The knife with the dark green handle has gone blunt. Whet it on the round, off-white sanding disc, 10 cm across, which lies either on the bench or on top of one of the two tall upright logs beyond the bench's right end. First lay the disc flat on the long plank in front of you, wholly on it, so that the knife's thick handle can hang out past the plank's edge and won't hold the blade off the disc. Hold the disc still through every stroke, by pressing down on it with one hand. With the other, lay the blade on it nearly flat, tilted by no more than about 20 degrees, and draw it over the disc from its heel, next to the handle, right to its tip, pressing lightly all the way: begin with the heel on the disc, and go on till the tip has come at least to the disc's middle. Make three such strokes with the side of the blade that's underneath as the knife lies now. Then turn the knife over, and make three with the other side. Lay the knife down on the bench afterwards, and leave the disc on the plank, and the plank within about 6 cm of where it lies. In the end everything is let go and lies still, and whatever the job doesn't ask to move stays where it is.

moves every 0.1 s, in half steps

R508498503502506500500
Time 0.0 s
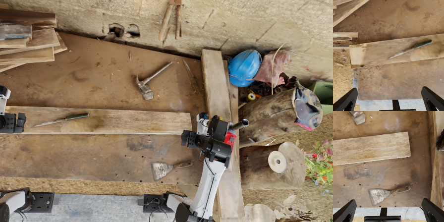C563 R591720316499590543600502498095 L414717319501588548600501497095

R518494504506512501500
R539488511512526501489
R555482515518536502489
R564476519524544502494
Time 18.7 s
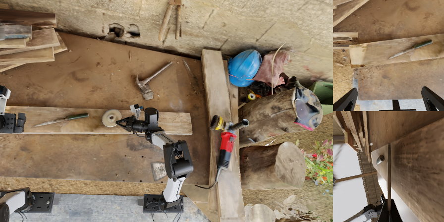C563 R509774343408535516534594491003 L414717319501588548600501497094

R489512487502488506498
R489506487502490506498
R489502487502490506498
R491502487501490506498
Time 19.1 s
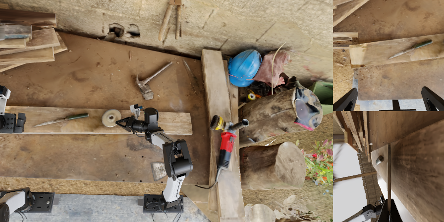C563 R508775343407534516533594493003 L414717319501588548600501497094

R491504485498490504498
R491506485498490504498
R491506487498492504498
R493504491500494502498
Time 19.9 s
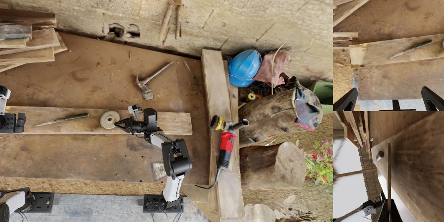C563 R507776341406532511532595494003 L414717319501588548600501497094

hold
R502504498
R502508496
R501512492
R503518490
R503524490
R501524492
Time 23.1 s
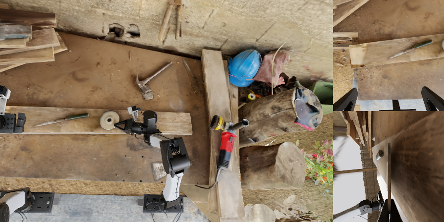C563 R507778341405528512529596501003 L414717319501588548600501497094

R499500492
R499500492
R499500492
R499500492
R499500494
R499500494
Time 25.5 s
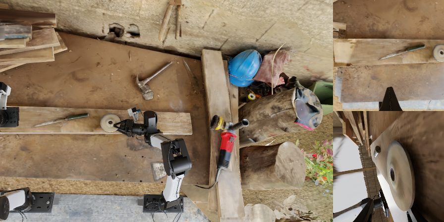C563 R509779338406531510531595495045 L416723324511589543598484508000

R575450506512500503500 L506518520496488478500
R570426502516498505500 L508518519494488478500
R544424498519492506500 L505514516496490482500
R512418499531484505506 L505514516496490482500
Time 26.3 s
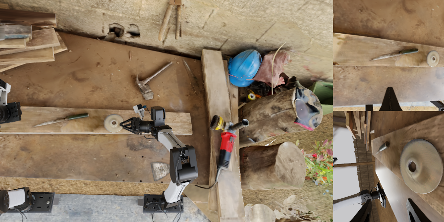C563 R514767337407535504536593510051 L417727328521589541594470518000

R438442521566468494500 L508522519494486478500
R440454525564470493500 L512522521494486478500
R442460527563470491500 L514524521494486478500
R440468529561470491500 L516526521494488476500
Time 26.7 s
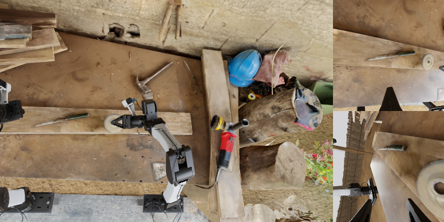C563 R503760338408540497536585539051 L418730331526588539590463524000

R440472527561470489500 L518524523494488476500
R440474527561470489500 L520524522494488476500
R440472527561470491500 L520524522494488478500
R440480529559470491500 L520526522494488478500
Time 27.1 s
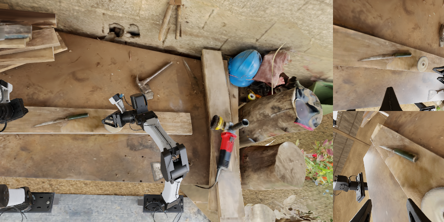C563 R493757339412547493533570563051 L420734333531587539585456530000

R440488531559470491500 L520526522494488478500
R438502531559470491500 L524526522494488476500
R438508531559470491500 L526526522496488476500
R437510533559468491500 L526524524496490476500
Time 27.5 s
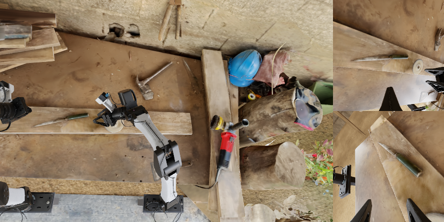C563 R484758340417554491527554580051 L422737335535585539579451536000

R435508536559468491500 L526524524496490476500
R435506536560468493500 L526524526494490478500
R437508533560470493500 L528526524494490478500
R437508533558470493500 L528524522494490478500
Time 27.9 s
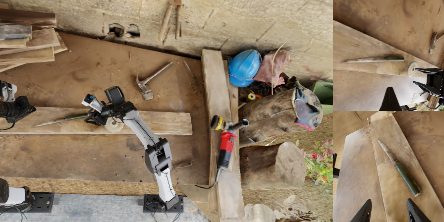C563 R472761342423563491513530595051 L424742338541582539572445542000

R441508535556472493500 L526522520494490478500
R455504534546478496500 L521518516495492482500
R464502531540480499500 L519516514496494482500
R468500531534484499500 L519514512497496484500
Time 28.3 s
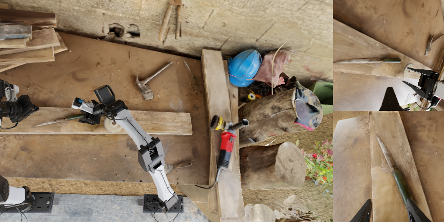C563 R466764343428569493502512599051 L426744340545580540566441546000

R467496533532484501500 L519514510497496486500
R468496529528486502500 L517512511495498488500
R470496525526488504500 L517512509495498488500
R480496524520492504500 L515510507495498490500
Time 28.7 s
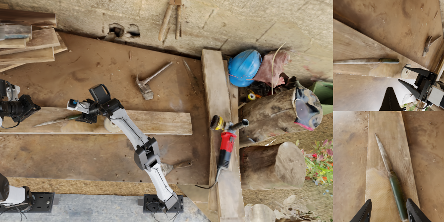C563 R462765344430571495496503600051 L427745342546579540563439547000

R480494524521492506500 L514510505497498490500
R474492528521492506500 L514510505497500490500
R470492529523490506500 L514512505495500490500
R472492524521492506500 L514508505497500490500
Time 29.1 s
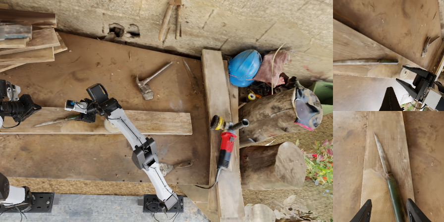C563 R460765345431572497493498600051 L427746342547578540562438548000

R482494520515494507500 L512508503497500492500
R488490519513496507500 L512506501497500492500
R488488525511498509500 L512506501498502494500
R488488525511498511500 L512506499498502494500
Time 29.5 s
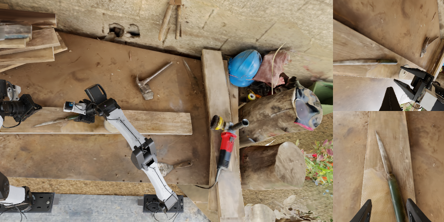C563 R460766344432574496491497600051 L428746343549578540560437549000

R486488525511498511500 L510506499
R488490523509498509500 L506506499
R490490519507498509500 L504504500
R493492511505498508500
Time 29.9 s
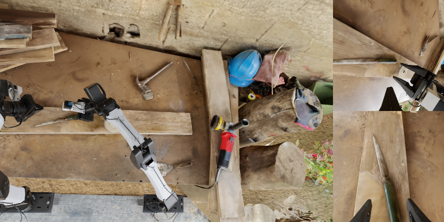C563 R458765347430572499490492599051 L429747343550577539560436549000

R498492504
R500494500
R504496498
R502496496
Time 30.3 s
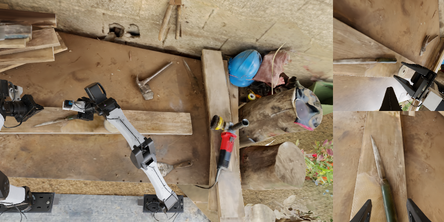C563 R457765347429570499490491599051 L429747343550577539559436549000

R502496496
R502494496
R502494498
R502494498
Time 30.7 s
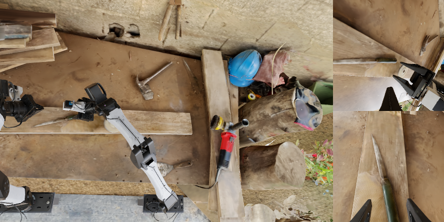C563 R458766347429571498490492599051 L429747343550577539559436549000

R500490498
R500490500
R500490500
R500490500
R500490500
R500490500
R500490500
R500490500
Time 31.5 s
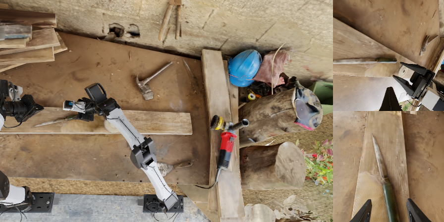C563 R458766347429571498490493599051 L429747343550577539559436549000

R500490500
R498496502
R494502502500502500500
R492508503
R492516505
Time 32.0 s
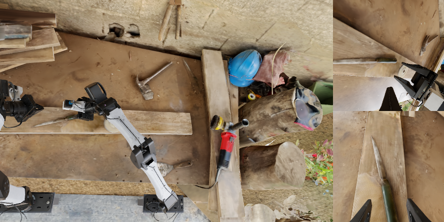C563 R457764347429570499490491599051 L429747343550577539559436549000

R494530504496504496500
R492536505496504496500
R491542507496504496500
R492554505494504495500
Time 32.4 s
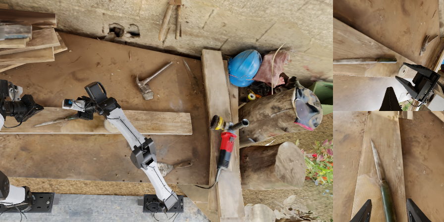C563 R457763348428569500491491599051 L429747343550577539559436549000

R490562505494504495500
R489568507493504493500
R487574507493504493500
R486578505491504493500
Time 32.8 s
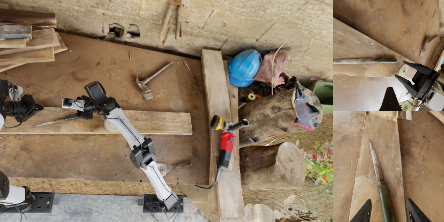C563 R456764349428569500492491599051 L429747343550577539559436549000

R488580503491504491500
R486576503491504493500
R484574503493504493500
R488572499493502491500
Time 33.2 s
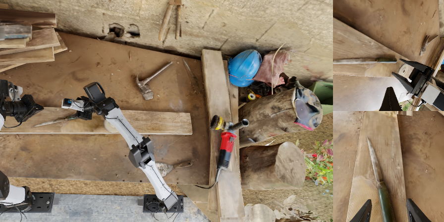C563 R455767349428569499493493599051 L429747343550577539559436549000

R488570501493502493500
R488572499493502491500
R492578497491504491500
R492580497491504491500
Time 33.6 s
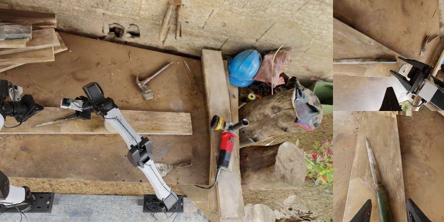C563 R454769350428569499493493600051 L429747343550577539559436549000

R492584497491504489500
R492576499493502491500
R492578499495502490500
R494580497493502491500
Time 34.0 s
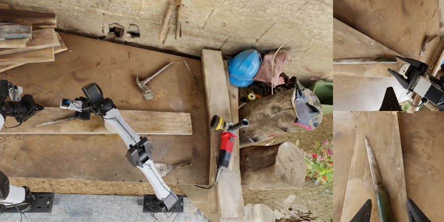C563 R453771350428569499493494600051 L429747343550577539559436549000

R494580497495502490500
R494584497495502490500
R496590496493504491500
R496588498495504490500
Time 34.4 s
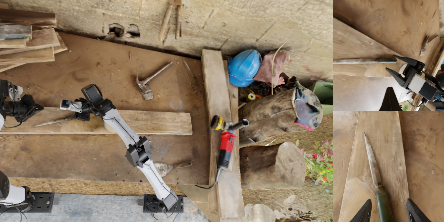C563 R453775349428570498493495600051 L429747343550577539560436549000

R496582498495504492500
R494570501498502494500
R496568500498502494500
R496566500499502494500
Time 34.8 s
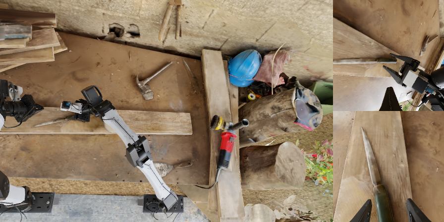C563 R453778350428570498493495600051 L429747343550577539560436549000

R498572498497502492500
R498572496497502492500
R498564498498502494500
R498564498497502492500
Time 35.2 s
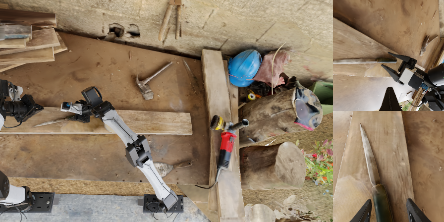C563 R453780350428570498493495600051 L429747343550577539560436549000

R498560496497502492500
R498554496497502492500
R498554496497502492500
R498554496497502492500
R498556496497502492500
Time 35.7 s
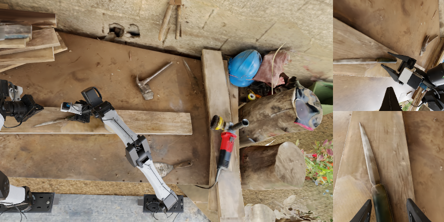C563 R452781350429570499493495600051 L429747343550577539560436549000

R500554496498502494500
R502546498496502494500
R506534498496502494500
R500500500500500500500
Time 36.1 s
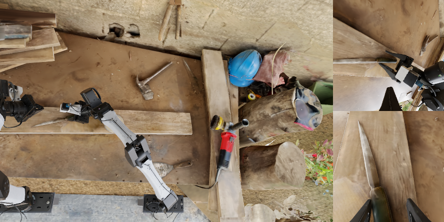C563 R451783350428569499494495600051 L429747343550577539560436549000

hold
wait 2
R500500500500500500460
R500502500500500500460
R500500500500500500467
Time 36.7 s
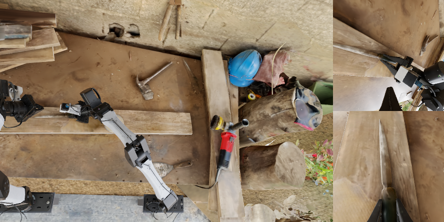C563 R451783350428569499494494600021 L429747343550577539560436549000

R502500500500500500480
R502500500500500500480
R502500500500500500480
hold
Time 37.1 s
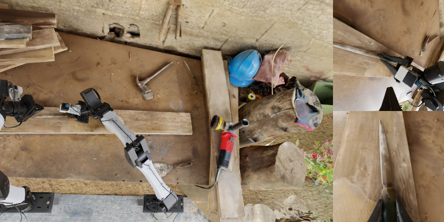C563 R451783350428569500494494600021 L429747343550577539560436549000

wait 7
R502490500
R500480502502500502490
R502454504504500506490
R502428506509500507490
R518404502509504509490
R532378497511508511490
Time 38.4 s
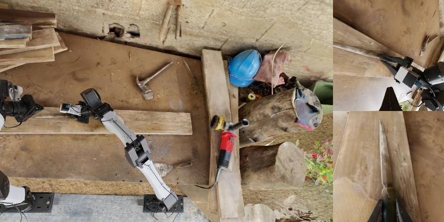C563 R452783348429570499494495600021 L429747343550577539560436549000

R528380500511506511490
R529374506516518519490
R537380509520528524490
R556396499518540525490 L512504501500502500500
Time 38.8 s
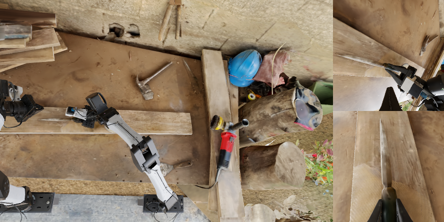C563 R462780342431572503502498600021 L429747343550577539560436549000

R549384510525548532490 L522508502500506500500
R544376520529552538490 L549518504500512500500
R540376525529554538490 L567526504500518500500
R542380525529556538490 L579534507500520500500
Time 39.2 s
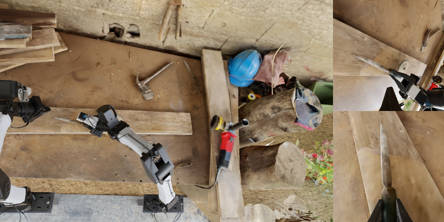C563 R474777338432569522526495596021 L438749342553577535563436544000

R544384522529556538490 L581538511500522500500
R546388516527556536490 L580542515498520500500
R543388512527556536490 L578548516498520500500
R543388510527556536490 L577548514498520500500
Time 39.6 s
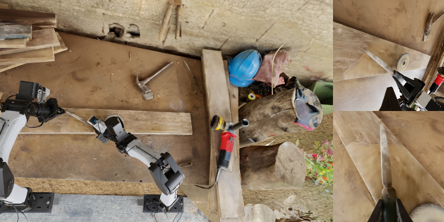C563 R485775335437565543551492586021 L452754343558577528568436535000

R547392510527556536490 L577546514498520500500
R543402512525558532490 L580546515498520500500
R539412515520558528490 L582544515498520500500
R533422515518560525490 L582540519500520500500
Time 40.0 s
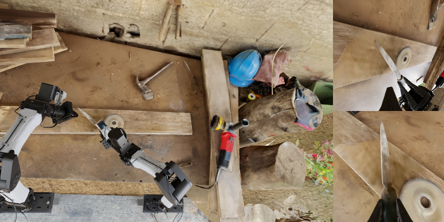C563 R493773331448560560570491570021 L465761342560578518573437528000

R533432513514560523490 L582532523504520500500
R535438513512562521490 L583528527506520499500
R539444511512562519490 L582528525506520499500
R545450506509564515490 L584530525504522500500
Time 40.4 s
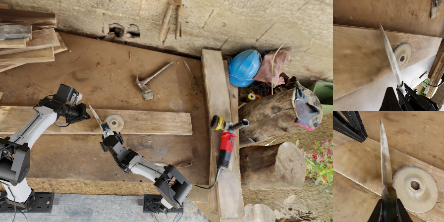C563 R498773330464559572586491550021 L478766344562577511575437518000

R548456502507564513490 L584534523502522500500
R550460500505564514490 L580536521502520500500
R550458502507564513490 L574538518504518500500
R544458502507562513490 L559544513504512500500
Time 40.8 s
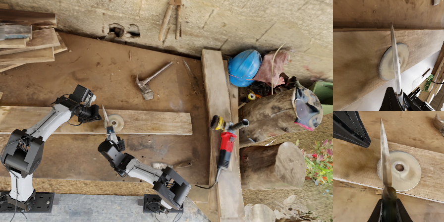C563 R505775326485561578596491526021 L491772345563578505577437511000

R541462505507562513490 L550548516504508500500
R533482505507550511490 L540552517
R527504506505540508490 L534556517
R519510506504526506490 L521556516
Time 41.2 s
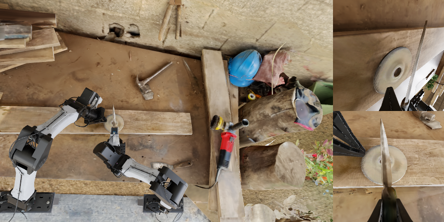C563 R509777325499562578600493506021 L496778346563577504577437508000

R507500509506518505490 L511554513
R499482514509512507490 L503550508
R497472514511508507490 L496548504
R495468514511506507490 L494546502
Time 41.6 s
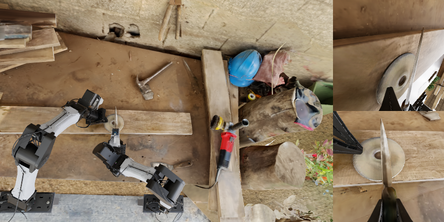C563 R511781325503564577600493502021 L498782347564577505577436506000

R495466514513506507490 L492544501
R495466514512506505490 L492544501
R495466514512506505490 L492546499
R495468514510504505490 L490552497494500504500
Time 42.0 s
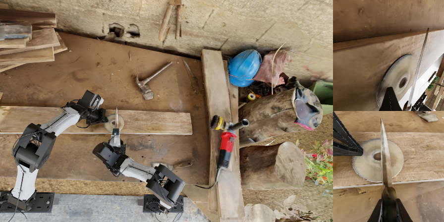C563 R512781325504563577600492500021 L498783347565576506575435505000

R491470513509504507490 L486558495492500505500
R491474511507502507490 L485558493493500507500
R491478507504502506490 L483558491491498507500
R494486504 L483558491491498509500
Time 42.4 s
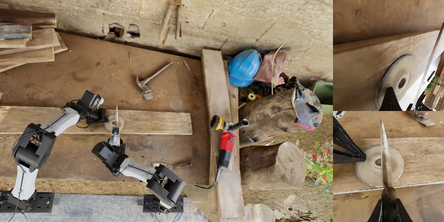C563 R511778326505560579600494499021 L499783348567574507574433504000

R498490500 L483558491491498509500
R500496498 L483558491489498511500
L483558489489498511500
R502502498 L483558489489498511500
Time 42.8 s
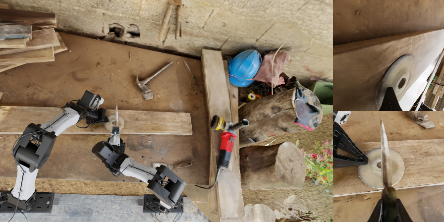C563 R510777327504560580600496498021 L499783348567574507574432504000

R502504498 L483556489491498511500
R502504498 L483556489491498511500
R502504498 L483556489491498511500
L483556489489498511500
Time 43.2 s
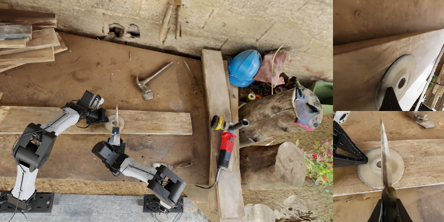C563 R510777327504560580600495498021 L499783348568573507573432504000

L483556489489498513500
R498518500500494500490 L483556489489498513500
R494534502502490500490 L483556489489498513500
R496544502500492498490 L483556489489498513500
R502554500498494496490 L483556489489498513500
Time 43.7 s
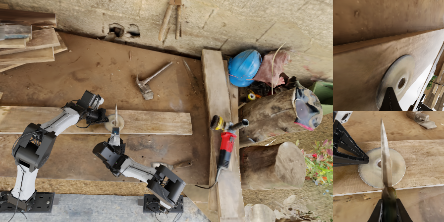C563 R510778327502559581600496500021 L499783348568573507573432504000

R511572487487494489490 L481556490489498513500
R524588472476492482490 L481556490489498513500
R527570460475494484490 L483556489489498513500
R528548451477496488490 L483556489489498513500
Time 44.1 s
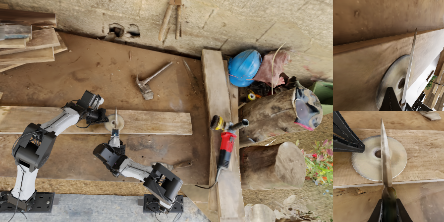C563 R511784325504562578600492502021 L499783348568573507573432504000

R525530444483500493490 L483556489489498513500
R523520434488502497490 L483556489489498513500
R524516426488504499490 L483556489489498513500
R524514424490504499490 L481556490489498513500
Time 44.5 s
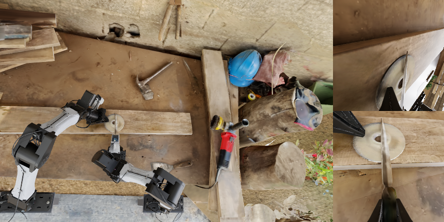C563 R512784316503566576600493503020 L499783348568573507573432504000

R528512423492506499490 L481556490489498513500
R530512425492508497490 L483556489489498513500
R534512427494508497490 L483556489489498513500
R536512429494508495490 L483556489489498513500
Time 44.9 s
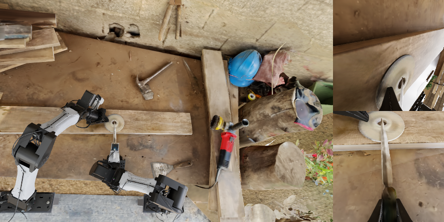C563 R512784304501568573600496503020 L499783348568573507573432504000

R536512433495508492490 L483556489489498513500
R535512439495506492490 L483556489489498513500
R528506455497506492490 L481556490489498513500
R523500468499504494490 L483556489489498513500
